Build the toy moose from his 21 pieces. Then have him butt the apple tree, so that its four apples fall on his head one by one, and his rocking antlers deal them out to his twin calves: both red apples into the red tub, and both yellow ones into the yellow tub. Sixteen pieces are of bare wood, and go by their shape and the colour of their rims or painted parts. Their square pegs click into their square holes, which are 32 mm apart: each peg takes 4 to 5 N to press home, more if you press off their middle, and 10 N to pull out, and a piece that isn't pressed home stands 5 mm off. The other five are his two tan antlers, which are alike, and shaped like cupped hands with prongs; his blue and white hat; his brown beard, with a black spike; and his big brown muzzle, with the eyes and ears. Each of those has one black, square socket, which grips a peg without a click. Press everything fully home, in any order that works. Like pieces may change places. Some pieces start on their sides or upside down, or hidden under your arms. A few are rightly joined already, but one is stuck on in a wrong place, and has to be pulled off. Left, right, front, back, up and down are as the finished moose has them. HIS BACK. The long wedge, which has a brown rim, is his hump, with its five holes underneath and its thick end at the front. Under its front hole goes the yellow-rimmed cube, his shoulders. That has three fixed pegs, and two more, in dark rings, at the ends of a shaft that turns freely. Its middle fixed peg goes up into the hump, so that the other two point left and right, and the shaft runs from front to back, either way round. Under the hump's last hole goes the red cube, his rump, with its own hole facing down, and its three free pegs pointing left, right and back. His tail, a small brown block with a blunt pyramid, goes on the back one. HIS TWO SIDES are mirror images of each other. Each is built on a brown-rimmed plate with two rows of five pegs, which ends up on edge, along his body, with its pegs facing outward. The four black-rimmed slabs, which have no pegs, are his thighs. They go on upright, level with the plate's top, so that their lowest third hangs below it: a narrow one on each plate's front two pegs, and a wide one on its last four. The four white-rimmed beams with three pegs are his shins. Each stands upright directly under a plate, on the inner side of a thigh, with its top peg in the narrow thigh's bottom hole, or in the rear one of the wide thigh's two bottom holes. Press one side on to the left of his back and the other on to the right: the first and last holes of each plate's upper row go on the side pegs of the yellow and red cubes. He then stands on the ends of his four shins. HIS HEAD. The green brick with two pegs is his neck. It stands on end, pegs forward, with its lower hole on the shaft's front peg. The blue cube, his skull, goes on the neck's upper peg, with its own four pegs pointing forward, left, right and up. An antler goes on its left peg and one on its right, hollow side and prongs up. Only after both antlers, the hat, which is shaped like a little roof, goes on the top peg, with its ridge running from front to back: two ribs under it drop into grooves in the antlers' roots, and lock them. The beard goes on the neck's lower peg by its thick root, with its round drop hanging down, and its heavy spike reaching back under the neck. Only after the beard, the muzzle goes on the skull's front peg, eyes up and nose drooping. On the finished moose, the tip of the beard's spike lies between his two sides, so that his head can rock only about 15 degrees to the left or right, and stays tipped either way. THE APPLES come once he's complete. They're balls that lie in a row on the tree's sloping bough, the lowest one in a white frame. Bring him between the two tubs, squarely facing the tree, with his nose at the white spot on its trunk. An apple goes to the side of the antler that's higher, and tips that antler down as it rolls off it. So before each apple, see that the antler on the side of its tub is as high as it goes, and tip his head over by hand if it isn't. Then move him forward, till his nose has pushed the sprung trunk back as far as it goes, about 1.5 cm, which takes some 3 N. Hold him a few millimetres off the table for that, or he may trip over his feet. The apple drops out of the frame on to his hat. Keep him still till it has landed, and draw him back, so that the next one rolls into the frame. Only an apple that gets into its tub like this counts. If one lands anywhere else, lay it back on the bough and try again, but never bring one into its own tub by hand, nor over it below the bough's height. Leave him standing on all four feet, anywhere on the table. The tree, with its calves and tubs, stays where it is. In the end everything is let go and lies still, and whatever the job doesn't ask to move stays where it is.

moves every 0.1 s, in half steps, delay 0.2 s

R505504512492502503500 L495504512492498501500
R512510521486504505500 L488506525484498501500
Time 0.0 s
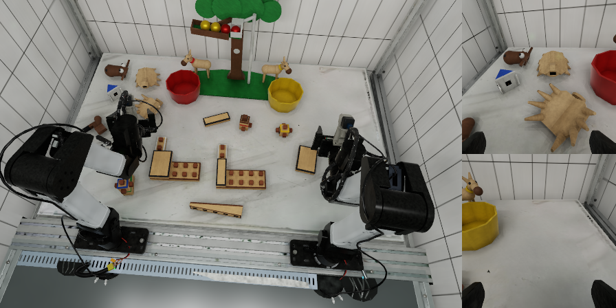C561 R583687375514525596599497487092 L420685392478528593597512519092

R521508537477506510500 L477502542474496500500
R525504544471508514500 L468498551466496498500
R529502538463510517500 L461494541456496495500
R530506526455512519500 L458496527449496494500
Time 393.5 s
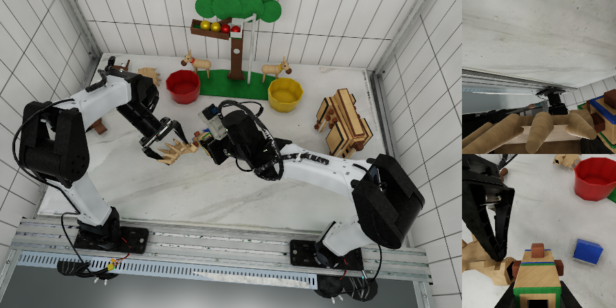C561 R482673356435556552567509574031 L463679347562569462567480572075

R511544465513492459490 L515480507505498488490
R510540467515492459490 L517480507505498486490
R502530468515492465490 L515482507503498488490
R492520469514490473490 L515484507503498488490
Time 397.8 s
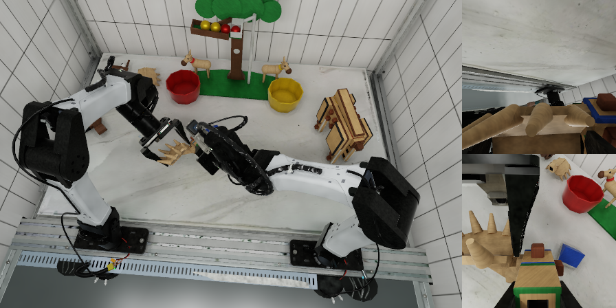C561 R480672352445555563565481574031 L464678347563567462565480573082

R500496502 L496508502
R500496502 L496508502
R500496502 L496508502
R500496502 L496508502
R500496502 L496508502
R500496502 L498508502
R500496500 L481490511
R498496500 L465474519
R498496500 L439468516512506505483
L420472506521510509483
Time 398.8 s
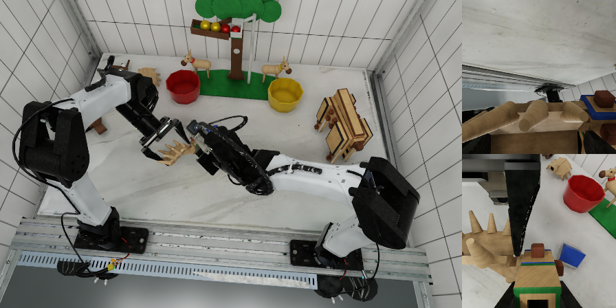C561 R480671352445555563565482573031 L463676348564567462565479573082

L402508501538522521479
L392532506556532528487
L401554551569538535493
L413570595573538541500
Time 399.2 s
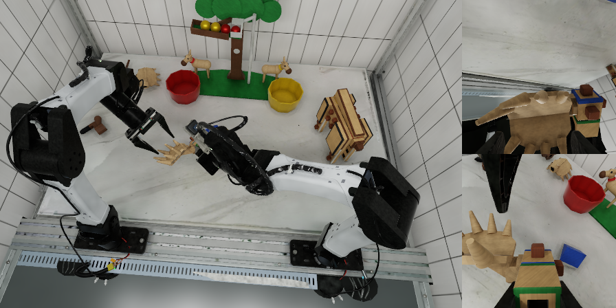C561 R480672352444555562565482574031 L451674352560575472568470567053

L426576638573536543500
L432576661571532545500
L431566680569528545500
L431554686572524547500
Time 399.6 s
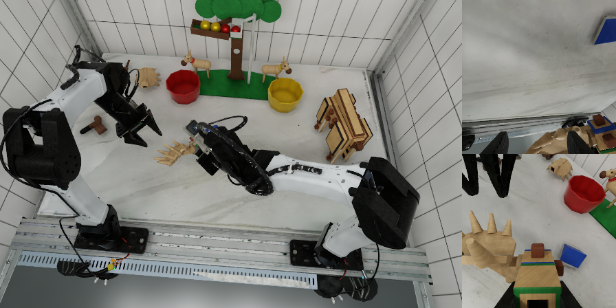C561 R480672352444555562565482574031 L441686369542590491584465541053

L430540690572520549500
L428532690572518551500
L424520696572514553500
L422512698572512553500
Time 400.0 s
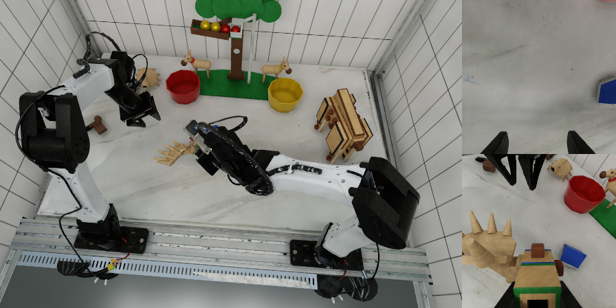C561 R480671352444555562565482574031 L435693391527595512592470524053

L422500688568508553500
L423490676566504551500
L432482643555500544500
L443476619549498537500
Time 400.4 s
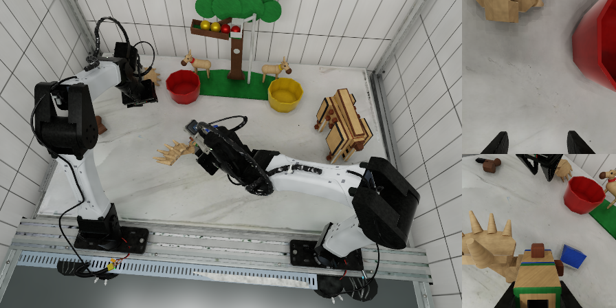C561 R479671352444554562565482574031 L427697415510592537598485511053

L456474581536496527500
L464476559526496520500
L471478542519496515500
L474482534515496513500
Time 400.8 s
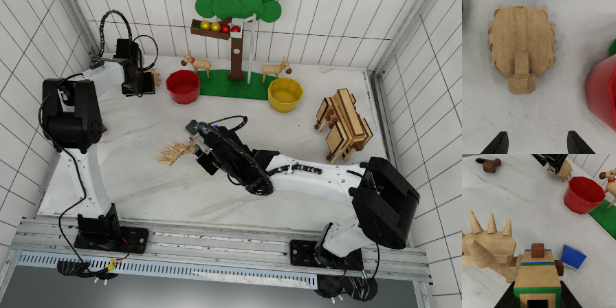C561 R479671352444554562565482574031 L423696425502587550599494508053

L476486528513494511500
L476488528513494511500
L476488528513494509500
L478488526513494509500
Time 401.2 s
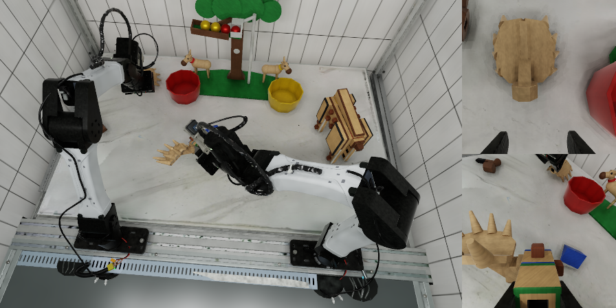C561 R479671352444554562565482574031 L423696426501586551600495508053

L478488526511494509500
L478488526511494509500
L478488526511494509500
L478490524511494509500
L478490524511494509500
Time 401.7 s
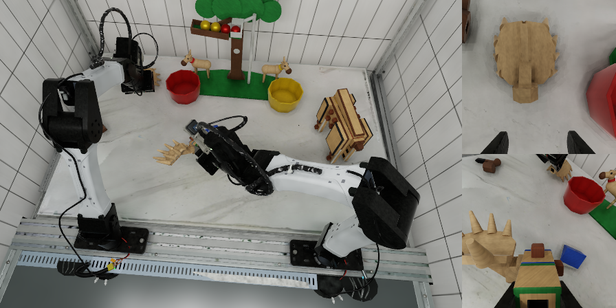C561 R479671352444554563565482574031 L423695427500586552600495508053

L478490524511494509500
L478492524511494509500
L478492524511494509500
L478492524511494509500
L478492524511494509500
L478492524511494509500
L481492519509496507500
L485492515506498506500
L493492511
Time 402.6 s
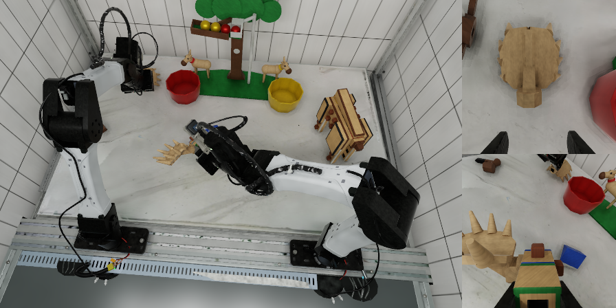C561 R480671352444554563565482574031 L421695429497584554600497509053

L497492508
L498494506
L498496504
L498496504
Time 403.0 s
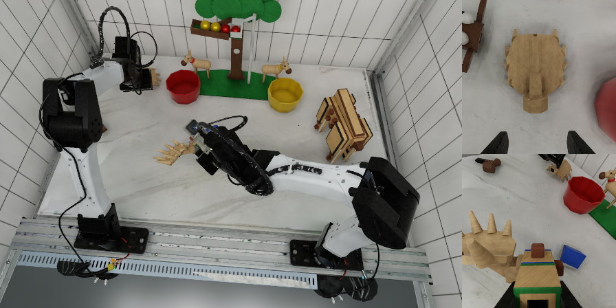C561 R480671352444554563565482574031 L420695429496584555600498510053

L498496504
L500496504
L500496504
L498496504
L498496504
L498496504
L500496504
L500496504
L497512514
L494528525
L494526523
L493528521502498502500
L498520522
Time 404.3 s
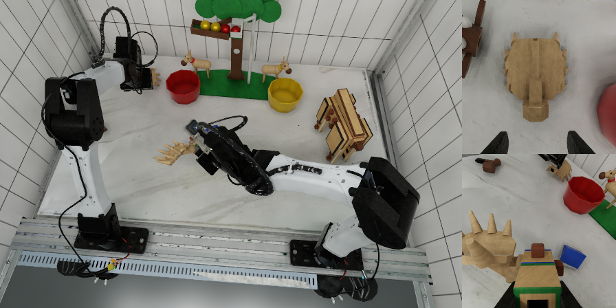C561 R480671352444554563565482574031 L419699432496584554600499510053

L500510524
L500510522
L499510518
L499510516
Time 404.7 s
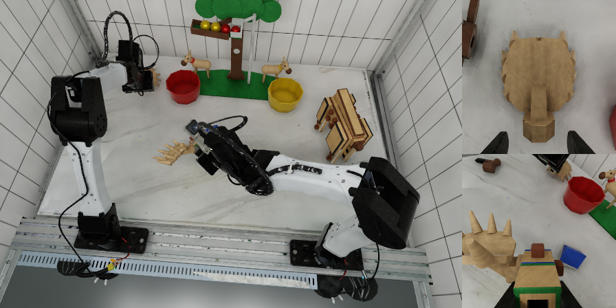C561 R480671352444554563565482574031 L419702434495583555599499510053

L501508512
L499508510
L499508512
L499510514
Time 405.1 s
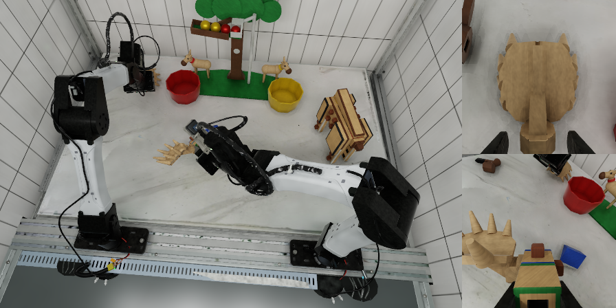C561 R480671352444554563565482574031 L419704436495583555599499510053

L499510510
L498506506
L498500504
L498498504
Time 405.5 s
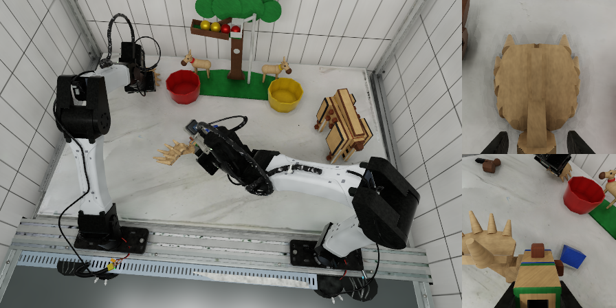C561 R480671352444554563565482574031 L419706437495583555599499510053

L498498504
L498498502
L498500500
hold
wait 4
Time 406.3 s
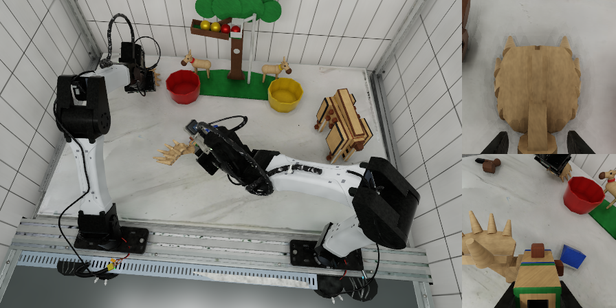C561 R480671352444554563565482574031 L419705438495583556599499510053

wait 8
L500502498498500500460
L500500498498500500460
L500500498498500500468
L500500498498500500474
L500500498498500500474
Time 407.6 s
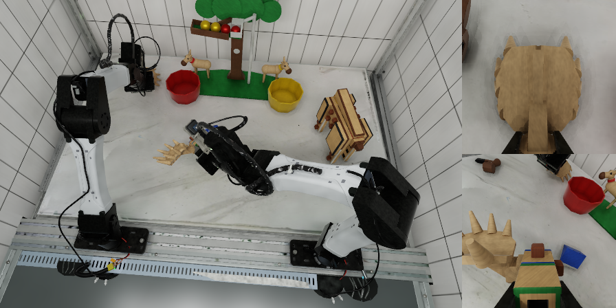C561 R480671352444554563565482574031 L419705438495583556599499510027

L500500498498500500474
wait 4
R518496521500506500490 L500472500
R533492540500512500490 L500446500
R561484570500522500490 L505418490500502500490
R585478592500530500490 L511394483504504500490
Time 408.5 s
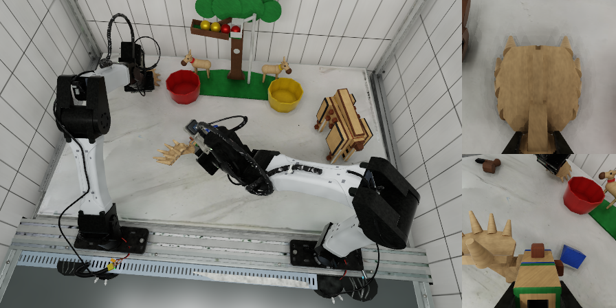C561 R480671353445554564566482573031 L419705437495584554599500510027

R602472601500536498490 L524370448506510500490
R608466600500536500490 L539348425510516499490
R615464594500536500490 L559352397510526497490
R623466587498538498490 L577376380504534498490
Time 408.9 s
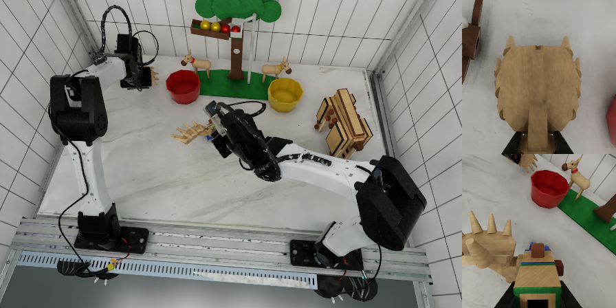C561 R496668369458554573579482558031 L419692431495585552600501509027

R614470572498534498490 L601416372500548498490
R605474559498530498490 L615446367496558496490
R581480540498522498490 L623470367496568496490
R564484529496518498490 L627478370496574496490
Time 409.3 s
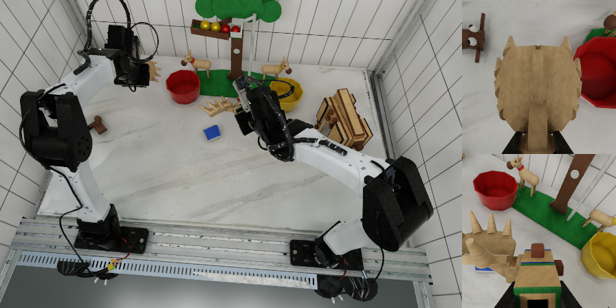C561 R517663383475553581590482539031 L433675409506585553599502486027

R535488515498510498490 L627482370500580494490
R517490509 L625486367502582494490
R508492503 L616490357503584492490
R506492504 L609490352505586490490
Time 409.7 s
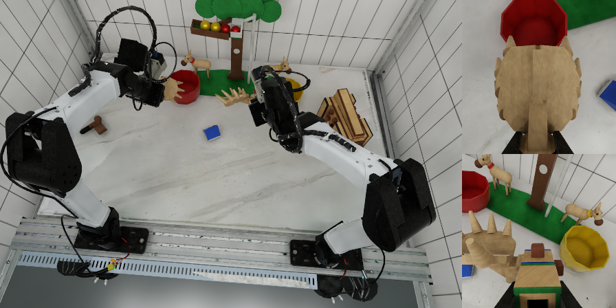C561 R522662385480554582592482534031 L451674389524587544587501450027

R506492504 L599496346505586488490
R506492504 L595500345507588487490
R506490506 L600528360507588485490
R506490506 L608552380507586483490
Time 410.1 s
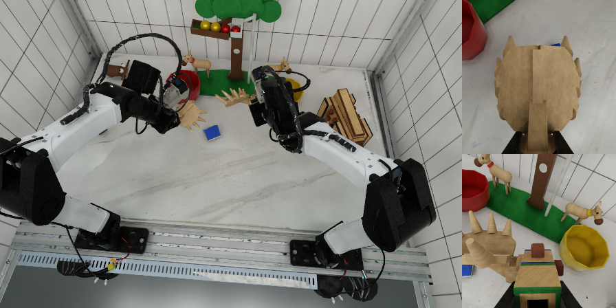C561 R523662385480554582592481534031 L465676365541586530559500419027

R506490506 L609578430505570484490
R506490506 L613590476507554481490
R504490506 L597580505509536481490
R502492504 L579566508511524481490
